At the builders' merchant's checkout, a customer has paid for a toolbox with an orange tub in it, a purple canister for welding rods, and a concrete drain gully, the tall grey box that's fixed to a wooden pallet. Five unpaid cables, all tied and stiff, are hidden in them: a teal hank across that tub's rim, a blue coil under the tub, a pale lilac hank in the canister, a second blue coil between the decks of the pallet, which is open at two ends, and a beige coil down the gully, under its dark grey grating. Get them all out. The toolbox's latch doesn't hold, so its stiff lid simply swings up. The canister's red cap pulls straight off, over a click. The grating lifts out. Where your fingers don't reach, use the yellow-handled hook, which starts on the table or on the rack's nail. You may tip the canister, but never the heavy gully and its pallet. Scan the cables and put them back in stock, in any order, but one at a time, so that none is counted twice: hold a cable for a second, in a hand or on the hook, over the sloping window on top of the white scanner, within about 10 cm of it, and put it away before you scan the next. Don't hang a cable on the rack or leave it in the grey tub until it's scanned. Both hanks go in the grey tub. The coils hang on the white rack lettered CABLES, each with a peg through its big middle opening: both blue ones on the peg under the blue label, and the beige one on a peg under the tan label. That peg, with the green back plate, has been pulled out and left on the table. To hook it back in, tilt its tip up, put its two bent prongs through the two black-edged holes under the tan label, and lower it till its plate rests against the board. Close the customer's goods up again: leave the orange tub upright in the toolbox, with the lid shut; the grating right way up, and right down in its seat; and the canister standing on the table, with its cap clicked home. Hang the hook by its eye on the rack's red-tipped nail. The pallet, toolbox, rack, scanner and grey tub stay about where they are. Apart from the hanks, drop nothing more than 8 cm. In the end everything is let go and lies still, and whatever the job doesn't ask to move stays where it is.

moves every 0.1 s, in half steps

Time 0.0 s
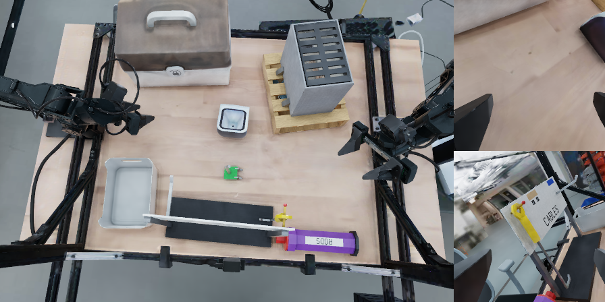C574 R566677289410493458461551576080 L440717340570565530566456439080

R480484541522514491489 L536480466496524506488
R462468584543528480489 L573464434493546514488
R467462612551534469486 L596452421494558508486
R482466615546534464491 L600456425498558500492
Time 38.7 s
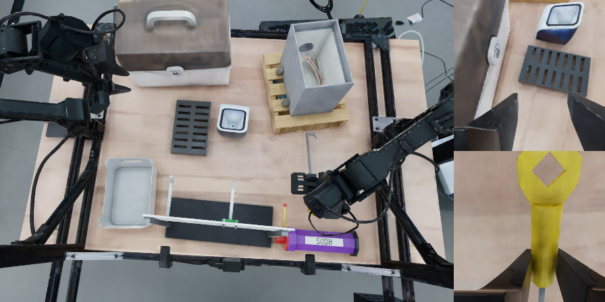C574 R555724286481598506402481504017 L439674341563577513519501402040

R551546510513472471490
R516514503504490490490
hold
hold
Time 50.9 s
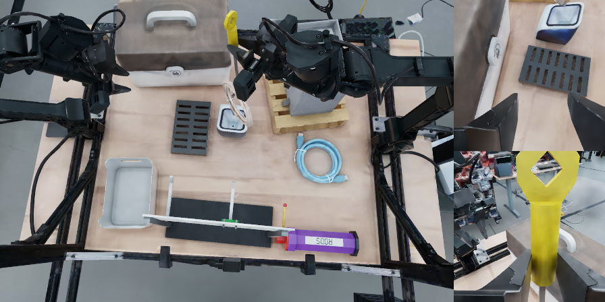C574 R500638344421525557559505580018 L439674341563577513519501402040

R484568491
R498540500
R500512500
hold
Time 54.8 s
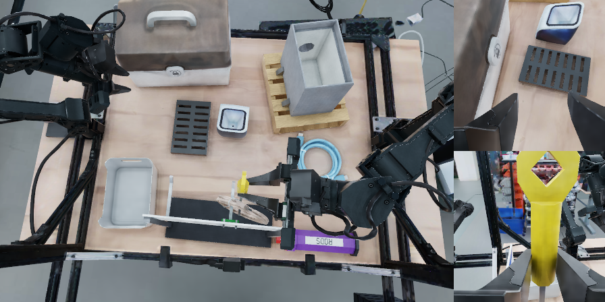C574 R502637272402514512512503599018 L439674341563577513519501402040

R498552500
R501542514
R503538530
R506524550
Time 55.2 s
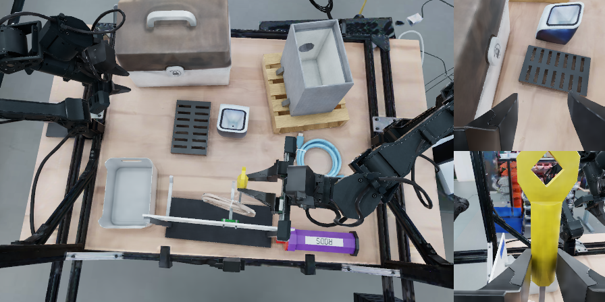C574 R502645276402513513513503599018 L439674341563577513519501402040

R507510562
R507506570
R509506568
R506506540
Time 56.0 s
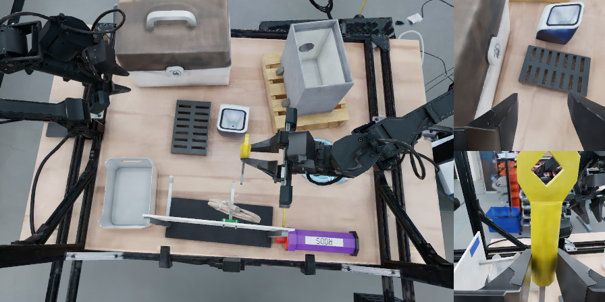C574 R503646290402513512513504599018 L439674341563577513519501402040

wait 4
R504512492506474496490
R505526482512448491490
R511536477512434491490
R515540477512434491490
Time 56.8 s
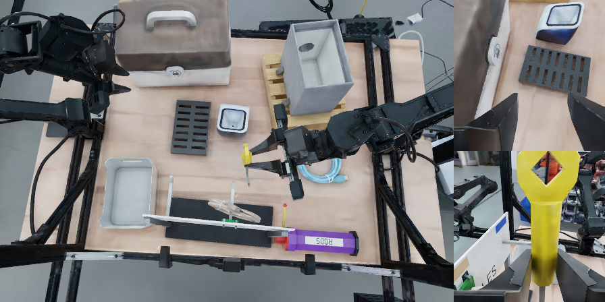C574 R505652287404519480479498598018 L439674341563577513519501402040

R519550479510434494490
R521556479508434494490
R525568481504434494490
R529570479502434494490
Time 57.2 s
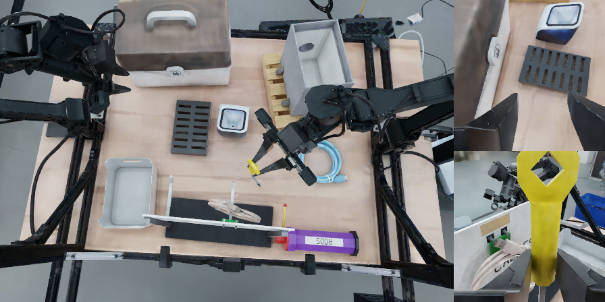C574 R509663283423524441439497579018 L439674341563577513519501402040

R535580476500434494490
R537582474498434496490
R547582470492436498490
R552580467488436499490
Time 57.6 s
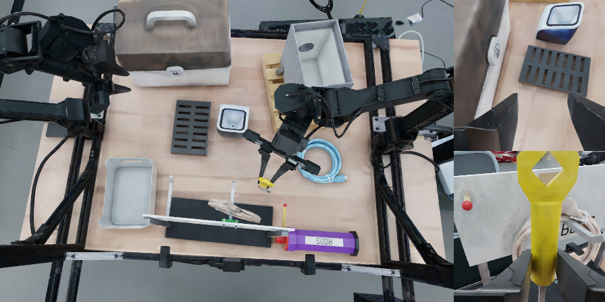C574 R518679277457522413410500544018 L439674341563577513519501402040

R562576463484436499490
R570572463480436501490
R545542478486462501490
R516512493494488500490
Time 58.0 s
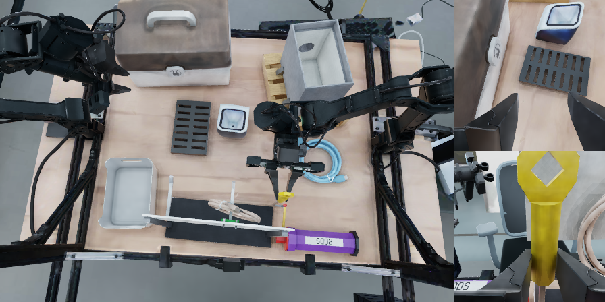C574 R529690271489512401401502511018 L439674341563577513519501402040

hold
hold
hold
hold
R498490492
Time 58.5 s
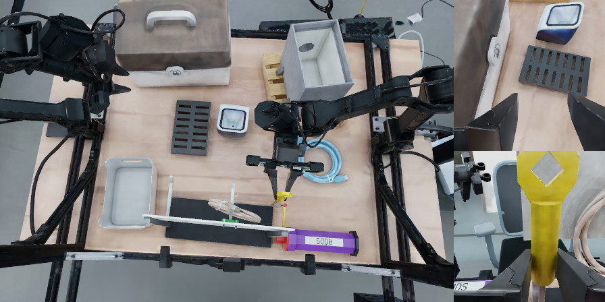C574 R528690271488512401401503512018 L439674341563577513519501402040

R495480484502500500490
R495472478
R495472478502502502490
R495484488
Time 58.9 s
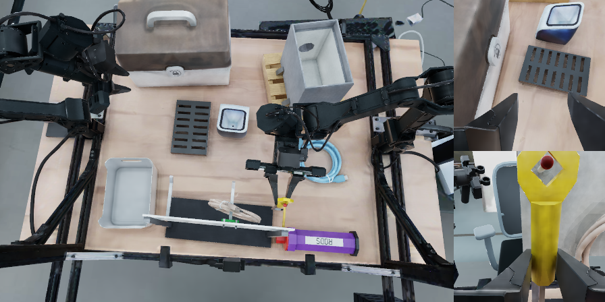C574 R528686267488513402401502512018 L439674341563577513519501402040

R498494496
hold
hold
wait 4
R500500496
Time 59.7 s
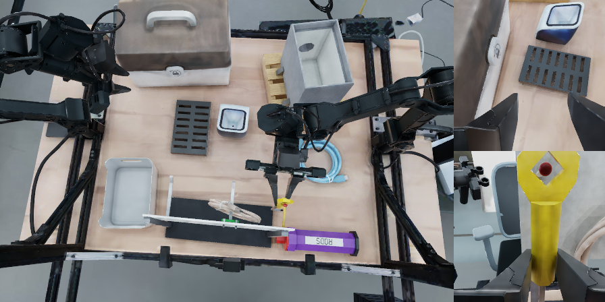C574 R527685267488513402401502513018 L439674341563577513519501402040

R498500494
R498500492
R498502492
R500500490
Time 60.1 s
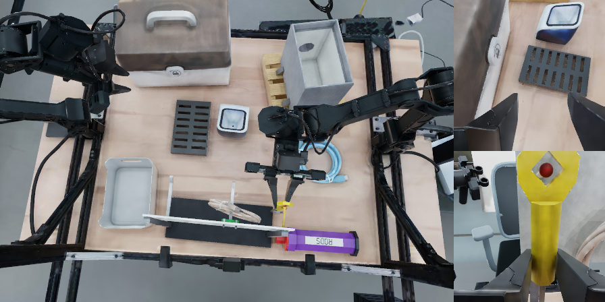C574 R527685265488513402401502513018 L439674341563577513519501402040

R498500492
R500500490
R500502490
R500502492
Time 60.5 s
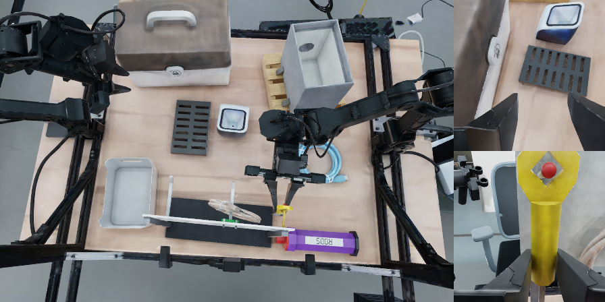C574 R527685263488513402401502513018 L439674341563577513519501402040

R498502492
R500502490
R498502490
R500502494
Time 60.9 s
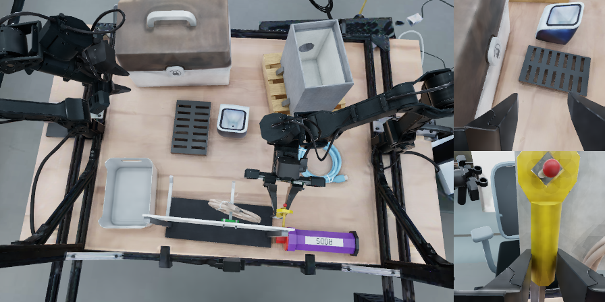C574 R527685261488513402401502513018 L439674341563577513519501402040

R500502494
R498504492
R498504490
R498504492
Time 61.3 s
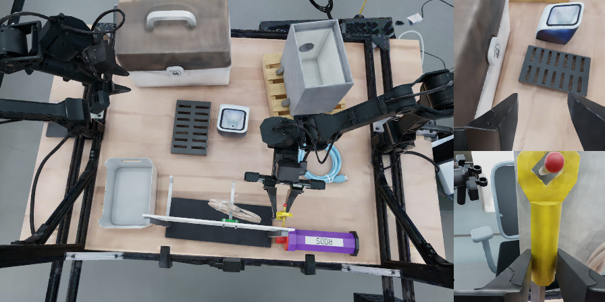C574 R527686260488513402401502513018 L439674341563577513519501402040

R498502492
R500502492
R500502496500500500518
R500500500500500500518
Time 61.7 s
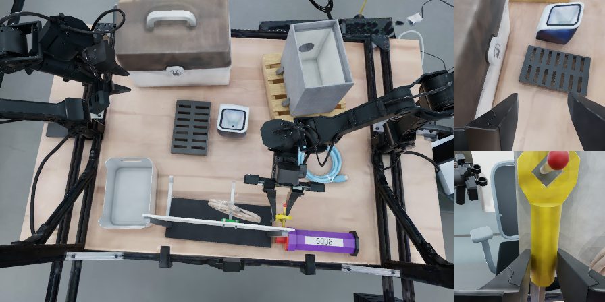C574 R526686259488513402401502513025 L439674341563577513519501402040

R500500500500500500516
hold
hold
hold
hold
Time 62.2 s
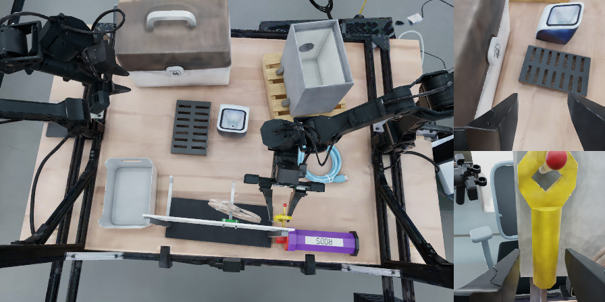C574 R526686259488513402401502513034 L439674341563577513519501402040

hold
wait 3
R506496544
R512490588
R518500577513516485500
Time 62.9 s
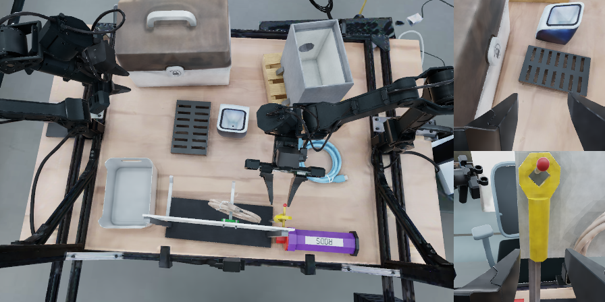C574 R527685267487513402401502513034 L439674341563577513519501402040

R522510537527528471500
R528528509536536460500
R536540502536538460500
R546552504536538460500
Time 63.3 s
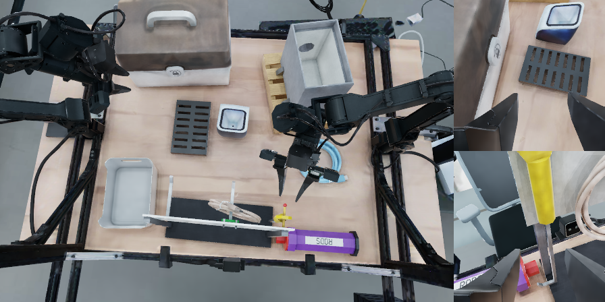C574 R534691272471542414411520540034 L439674341563577513519501402040

R553560511538538458500
R563568521538538458500
R571570525538538458500
R580572534540538460500
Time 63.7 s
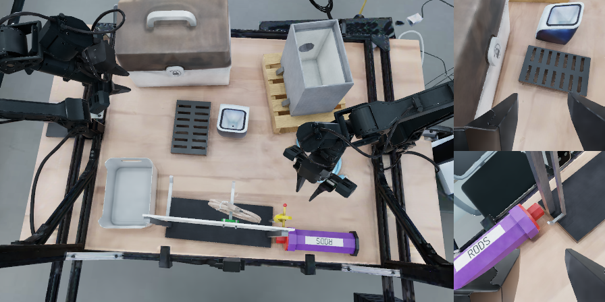C574 R547704277468571438432528568034 L439674341563577513519501402040

R584570540542538464500
R591568550544540468505
R591564556545542470505
R589552564547544478500
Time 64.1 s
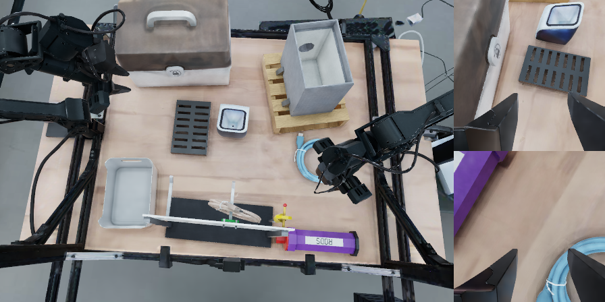C574 R566717287473592472459516590039 L439674341563577513519501402040

R587542568547544484500
R552524544530528493500
R519510515510510498500
R500500500
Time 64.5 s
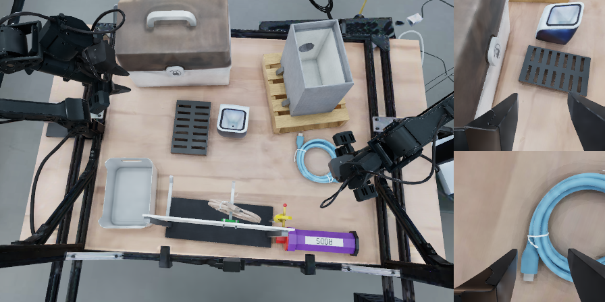C574 R574721294475596492475501597039 L439674341563577513519501402040

hold
hold
hold
hold
R490528496500512500500
